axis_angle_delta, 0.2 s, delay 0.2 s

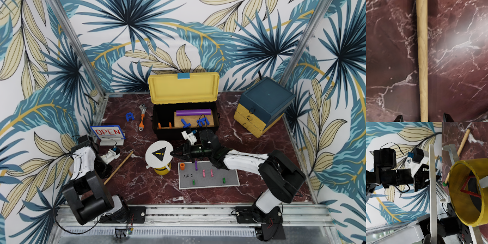R 223 75 176, 2 97 -25, -2 -25 -97, 4. L 170 403 71, -4 1 -100, -54 -84 1, 33. Camera -146 11 974, 56 2 -83, 0 -100 -2

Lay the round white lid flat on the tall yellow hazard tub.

right position: 0.2 0.2 -2.3; rotation: -0.69 0.42 -0.60 1.8; gripper: 0.0
left position: 0.0 0.0 0.0; rotation: 0.96 -0.27 -0.04 0.1; gripper: 3.4
